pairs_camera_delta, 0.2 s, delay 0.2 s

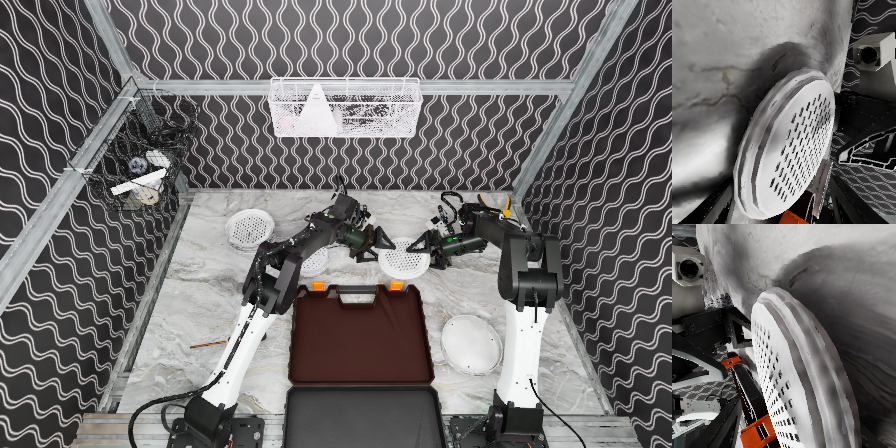R 234 93 1014, -84 30 46, 54 59 60, 66. L 141 81 1021, 86 39 34, 50 -52 -69, 70. Camera 879, 0 -64 -77

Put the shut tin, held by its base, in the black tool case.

R: position x=+6 y=-6 z=-8 rotation rx=+0.6 ry=-5.9 rz=+4.7 grip=-16 | L: position x=-18 y=-6 z=-5 rotation rx=-0.3 ry=-0.5 rz=+0.0 grip=-1
